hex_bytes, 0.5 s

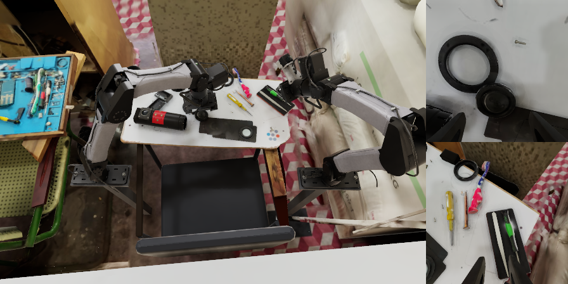R 232 781 581, -35 75 56, 85 0 53, 28. L -65 863 546, -2 99 13, 99 0 16, 72. Camera 908, -2 90 43, 100 2 0

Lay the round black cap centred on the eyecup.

800800800800800800B427FD7FC814800800800367
